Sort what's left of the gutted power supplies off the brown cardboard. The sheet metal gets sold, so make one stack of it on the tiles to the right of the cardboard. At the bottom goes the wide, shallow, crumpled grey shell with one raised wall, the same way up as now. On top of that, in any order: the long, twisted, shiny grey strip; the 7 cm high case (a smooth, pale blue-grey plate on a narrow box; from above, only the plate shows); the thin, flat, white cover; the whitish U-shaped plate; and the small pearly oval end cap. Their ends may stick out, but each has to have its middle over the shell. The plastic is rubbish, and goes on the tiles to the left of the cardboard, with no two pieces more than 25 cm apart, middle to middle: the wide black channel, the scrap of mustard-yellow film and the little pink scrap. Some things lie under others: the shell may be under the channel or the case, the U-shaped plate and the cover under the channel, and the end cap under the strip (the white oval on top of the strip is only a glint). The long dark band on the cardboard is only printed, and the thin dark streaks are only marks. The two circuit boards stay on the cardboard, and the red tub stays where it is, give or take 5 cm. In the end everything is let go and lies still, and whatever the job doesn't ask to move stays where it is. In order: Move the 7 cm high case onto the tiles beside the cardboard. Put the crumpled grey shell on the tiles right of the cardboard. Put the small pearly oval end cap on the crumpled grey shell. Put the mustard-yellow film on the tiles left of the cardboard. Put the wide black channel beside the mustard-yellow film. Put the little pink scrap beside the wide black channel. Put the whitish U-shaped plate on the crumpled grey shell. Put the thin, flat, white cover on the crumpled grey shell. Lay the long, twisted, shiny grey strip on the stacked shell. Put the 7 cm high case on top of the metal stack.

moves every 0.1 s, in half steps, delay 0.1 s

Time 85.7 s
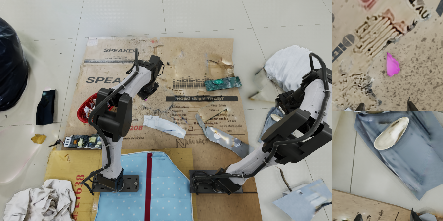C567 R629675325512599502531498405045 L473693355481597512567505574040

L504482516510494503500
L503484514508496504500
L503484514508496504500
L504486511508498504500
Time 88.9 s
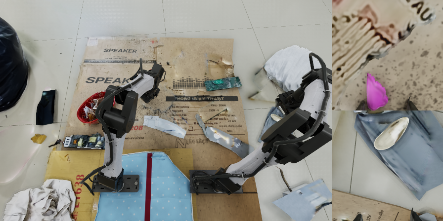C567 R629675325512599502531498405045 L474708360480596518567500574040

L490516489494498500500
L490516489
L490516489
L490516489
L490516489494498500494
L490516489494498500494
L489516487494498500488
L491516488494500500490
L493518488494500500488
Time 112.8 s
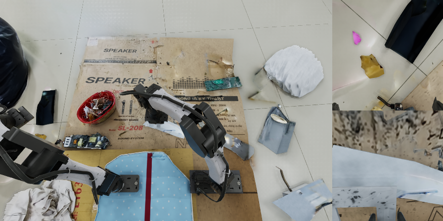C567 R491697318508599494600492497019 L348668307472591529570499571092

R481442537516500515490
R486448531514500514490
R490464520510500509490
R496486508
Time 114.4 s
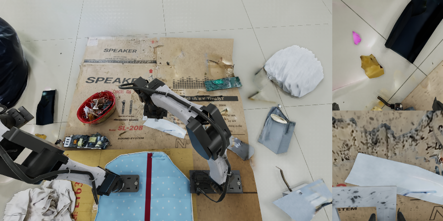C567 R489689323501600501600499496018 L348668307472591529570499571092

R590460508506524504490
R625468506503532503490
R649490506499546498490
R657506505495556498490
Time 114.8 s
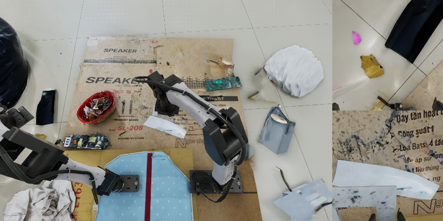C567 R504683325499600503598501482018 L348668307472591529570499571092

R656514501495566498490
R653514500496572499490
R647512494497576499490
R641512489497578499490
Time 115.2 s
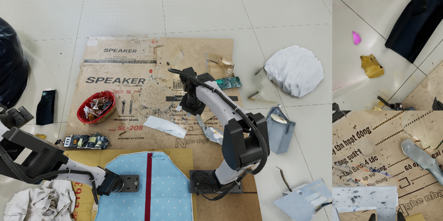C567 R532684327501600500586499448018 L348668307472591529570499571092

R634512483497578499490
R631512480498578501490
R630512476500578500490
R626512473500578500490
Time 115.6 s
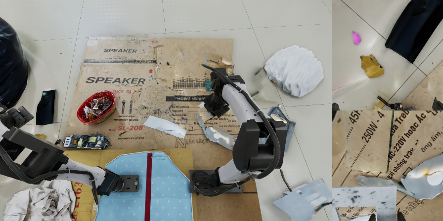C567 R556685326502600499556498417018 L348668307472591529570499571092

R624514466498578501490
R625516463498578501490
R627520456498580501490
R627524452498578501490
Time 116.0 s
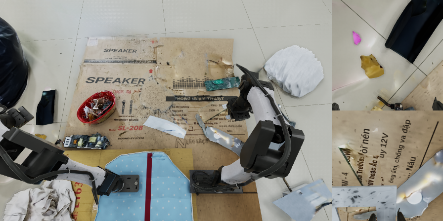C567 R579685322501600499517499401018 L348668307472591529570499571092

R631532444496578501490
R634540441494578502490
R638548440493568505490
R641544443495560504490
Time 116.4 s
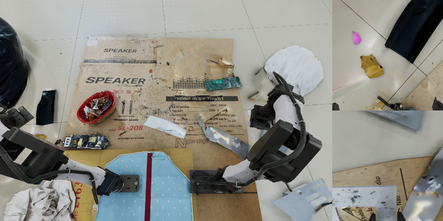C567 R603688313501600498473499404018 L348668307472591529570499571092

R635542449498542501490
R625542453500526500490
R584552463497512503490
R554562472495502504490
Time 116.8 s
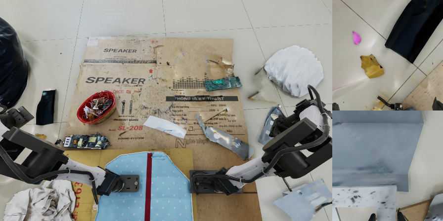C567 R625694303500600498449498414018 L348668307472591529570499571092

R519570487496496506490
R504574492496496506490
R499568496497496503490
R496566495497498503490
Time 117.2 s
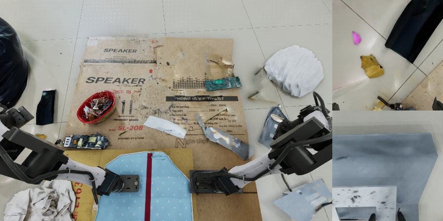C567 R632701303501600499449500414018 L348668307472591529570499571092

R491552493
R485540488494500506490
R482532485494500506490
R483532487494500506490
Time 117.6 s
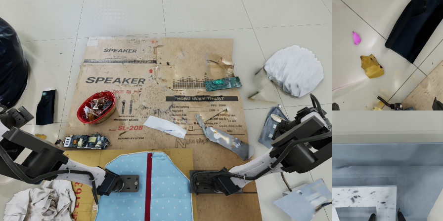C567 R633705303503600500449502414018 L348668307472591529570499571092

R483530487494500506490
R484528486494500506490
R487524488496500506490
R493516492
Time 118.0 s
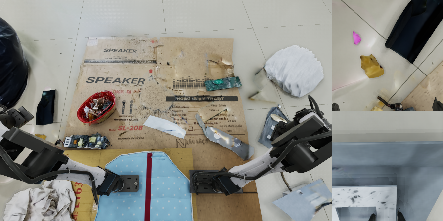C567 R632707302501600499449500414018 L348668307472591529570499571092

R497506497
hold
hold
hold
R500502500498500501516
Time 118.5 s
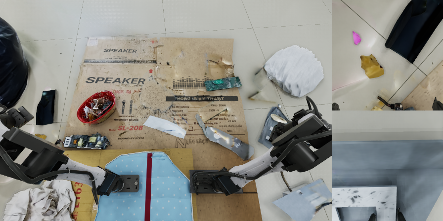C567 R631708302500600498449498414018 L348668307472591529570499571092

R500502500498500501516
R502500499500500500511
hold
R509474507502500495500
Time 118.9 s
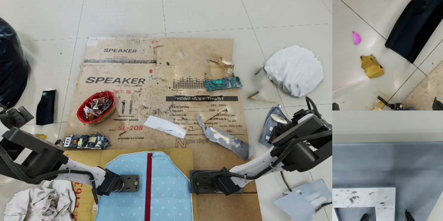C567 R631709302500600498449498414033 L348668307472591529570499571092

R517450513505500492500
R519414518507498489500
R523382523510496486500
R500362534511488483500
R472360540513478483500
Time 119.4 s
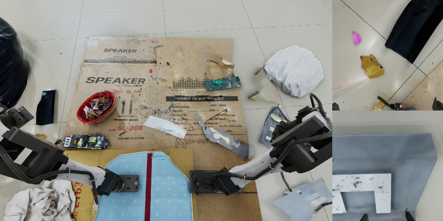C567 R631701301498600497450496414033 L348668307472591529570499571092

R426394548507458491500
R394428560505442496500
R383456559502428499508
R381470547501422502508
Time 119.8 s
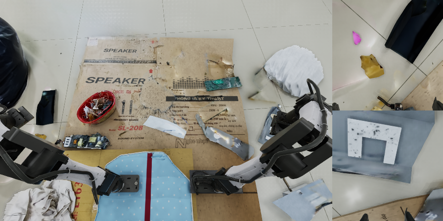C567 R619688308502600499469499405035 L348668307472591529570499571092

R391472539502418499509
R398470537504416499506
R402470534504414499507
R405474530504412501505
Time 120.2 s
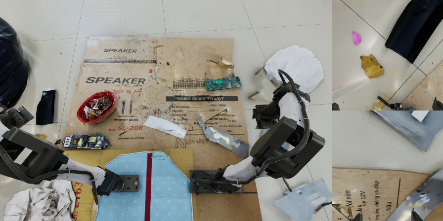C567 R602686316501600498511498401047 L348668307472591529570499571092

R405476526503412501507
R406476523503412501505
R407476519504412501506
R406478517505412502500
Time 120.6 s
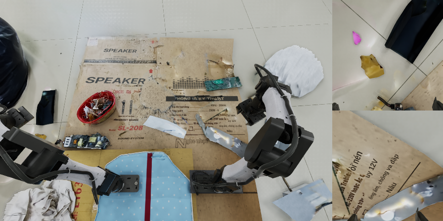C567 R588685321502600497553497415056 L348668307472591529570499571092

R407478514505412502506
R407480514505410502505
R408482510503410503507
R407482508503410503505
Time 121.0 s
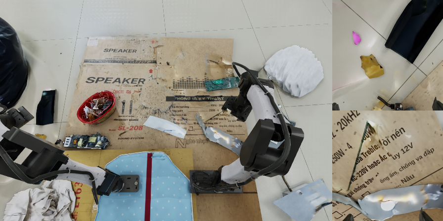C567 R574684324502600498585497447064 L348668307472591529570499571092

R406482504503412503506
R405484502504412505500
R404486501504412505506
R404486499504412505500
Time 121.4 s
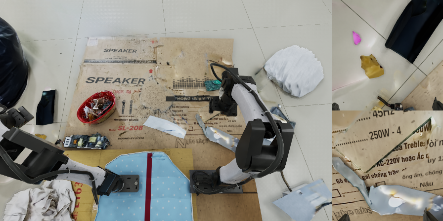C567 R560684326503600499599497490072 L348668307472591529570499571092

R401490496502410506505
R401492496502410506500
R398494494502412506500
R395498493499412504500
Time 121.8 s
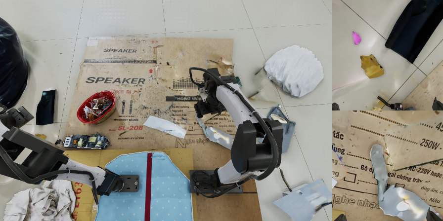C567 R546684325503600499594498535078 L348668307472591529570499571092

R390502495500412506500
R384502497502412506500
R373504497503416508500
R363506497503422508500
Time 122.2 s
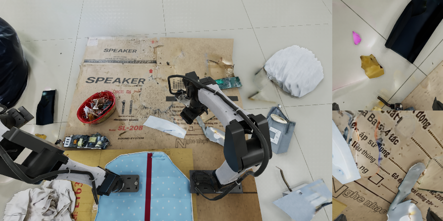C567 R530687323504600498568499573078 L348668307472591529570499571092

R357510492503436508500
R354512489503450508500
R376508492503468509500
R401504496503482509500
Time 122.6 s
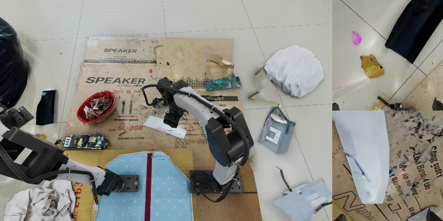C567 R509691321504600498540500592078 L348668307472591529570499571092

R438496499503494509500
R458490502503498509500
R471488502501502508500
R474486503501502508500
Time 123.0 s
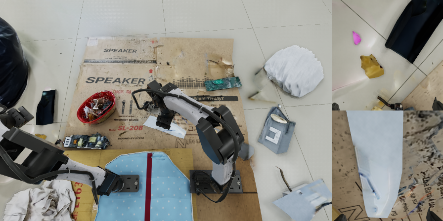C567 R502693320504600499534499594078 L348668307472591529570499571092

R474488503501502508500
R475488501501500508500
R478490497500500506500
R484494497
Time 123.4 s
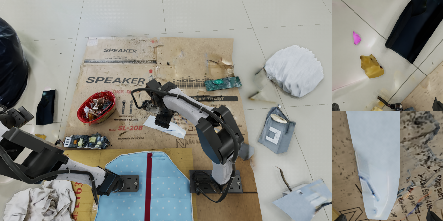C567 R500692321502600500534499594078 L348668307472591529570499571092

R491496499
hold
hold
hold
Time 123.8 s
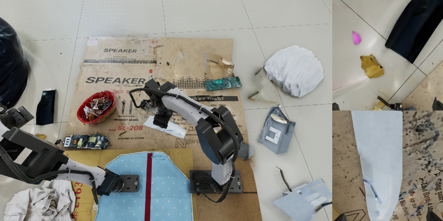C567 R499691321500600500535500594078 L348668307472591529570499571092

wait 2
R503520490497500497507
R503540480494500496507
R502562476494500494506
R504576471494500494500
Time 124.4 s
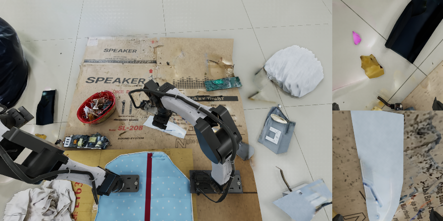C567 R498693320500600500534500594085 L348668307472591529570499571092

R506576476494500496500
R509566484
R509552490497502497500
R507542491499502498500
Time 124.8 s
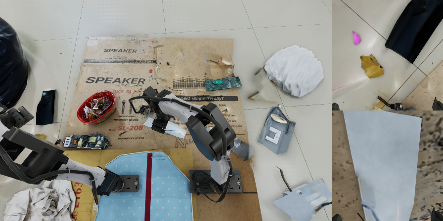C567 R496703319500600500534500594087 L348668307472591529570499571092

R509538490
R509536490499500498500
R511530490
R514522486
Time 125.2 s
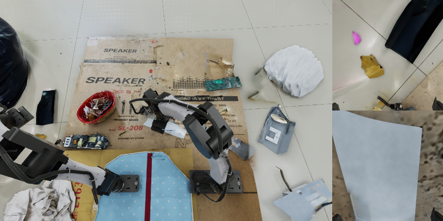C567 R495707321499600502535499594087 L348668307472591529570499571092

R514516486
R512514487
R514514486
R512514487
R511512490
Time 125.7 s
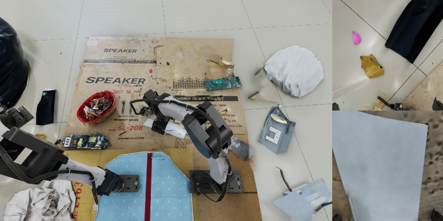C567 R496709320499600501535499594087 L348668307472591529570499571092

R508508493
R508508493
R508508493
R508508493
R508508493
R508508493
R508508493
R508508493
R508508493
R508508493
R508508493497500499491
R508508493497500499491
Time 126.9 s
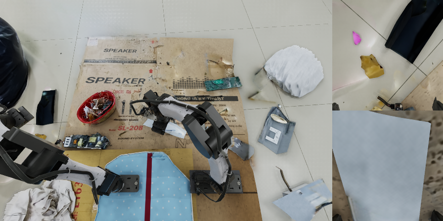C567 R496709320500600502534499594085 L348668307472591529570499571092

R507508491497500499482
R509508490497500497482
R510506492497500497482
R510506492497500497482
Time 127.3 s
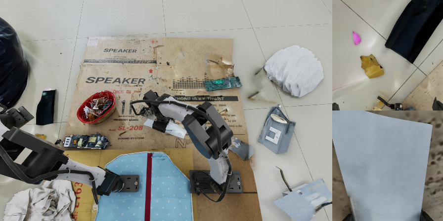C567 R496709320499600502534499594062 L348668307472591529570499571092

R504496499497500499482
R499488503500500500491
R496464508501500502491
R490442514503500503491
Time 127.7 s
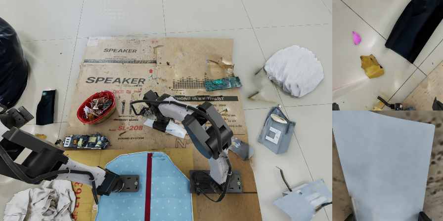C567 R496709320499600502534499594060 L348668307472591529570499571092

R490414520506500506490
R485388535512500510490
R499382528510500509490
R510384522507500508490
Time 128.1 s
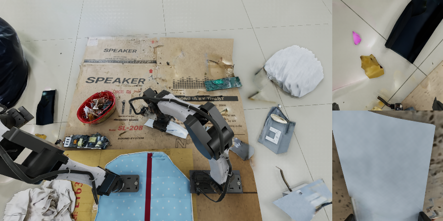C567 R497702318503600497534502594060 L348668307472591529570499571092

R507414519509498507490
R501440525510500509490
R496454523510500509490
R496454523510500509490
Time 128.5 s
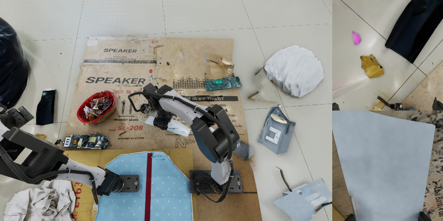C567 R499695317504600496534502594060 L348668307472591529570499571092

R496456523510500509490
R496456523510500509490
R495460521510500509490
R496474512506498506490
R499490504
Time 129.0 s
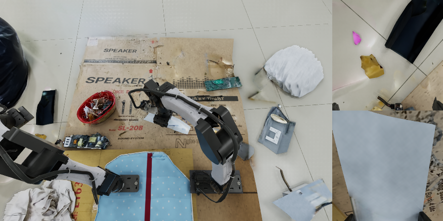C567 R498690320500600500534500594060 L348668307472591529570499571092

hold
hold
hold
hold
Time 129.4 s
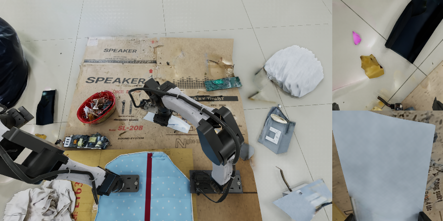C567 R498689321499600501533499594060 L348668307472591529570499571092

R521488505503506501490
R542474510505510502490
R588474519503520503490
R623486517499528498490
R652504515494540496490
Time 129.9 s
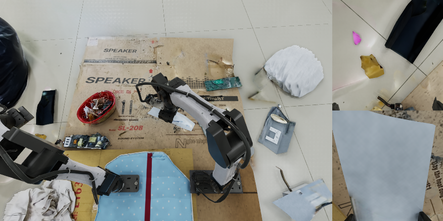C567 R506684325496600505541497591060 L348668307472591529570499571092

R662512514492546495490
R665510508492554496490
R664506507495558498490
R661506499496564499490
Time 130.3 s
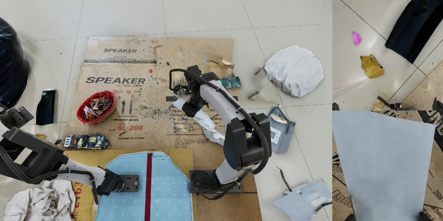C567 R534683330498600504567498575060 L348668307472591529570499571092

R660508495496568501490
R657514486494572502490
R653516481494576502490
R648520474494576502490
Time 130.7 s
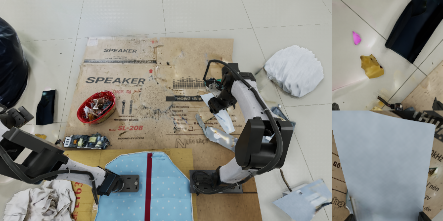C567 R564682332500600505590498543060 L348668307472591529570499571092

R647522472496576501490
R649528470497576503490
R651532471497576503490
R654538472497572503490
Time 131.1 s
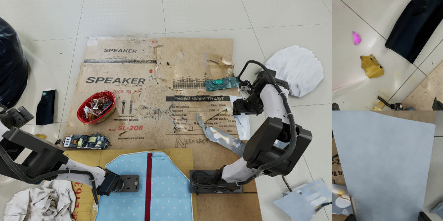C567 R590683325501600505600499502060 L348668307472591529570499571092

R654540472499568503490
R654544468501560502490
R655548465500552500490
R644552463498536501490
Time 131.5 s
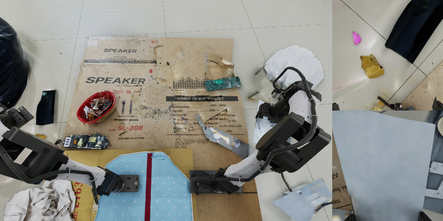C567 R618686319503600505594499466060 L348668307472591529570499571092

R632556465499524503490
R592564471497512503490
R556572480496502506490
R519580489495496508490
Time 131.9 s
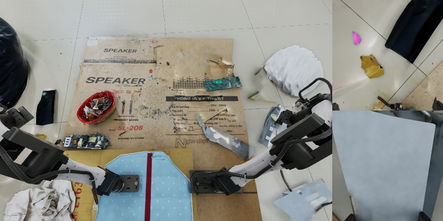C567 R639693312504600505587499450060 L348668307472591529570499571092

R503586497495496508490
R501578504497498503490
R499576503499498503490
R490564497496498506490
